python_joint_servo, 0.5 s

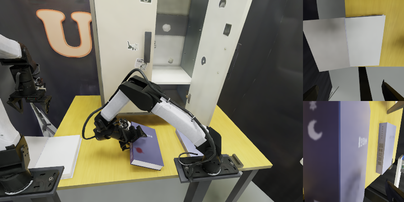R joints 60 153 100 -71 36 62, 252 -71 88, 28 -68 -68, 4 -69 72, 92. L joints 12 96 70 -65 -1 13, 283 379 272, -2 3 -100, 0 -100 -3, 91. Camera -320 -17 683, 84 -15 -52, -14 -99 7
right.servo_j([1.044, 2.675, 1.745, -1.236, 0.631, 1.079])
right.gripper.move(0.092)
left.servo_j([0.213, 1.681, 1.219, -1.128, -0.025, 0.219])
left.gripper.move(0.091)

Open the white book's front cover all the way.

right.servo_j([1.096, 2.847, 1.983, -1.271, 0.578, 1.108])
left.gripper.move(0.092)
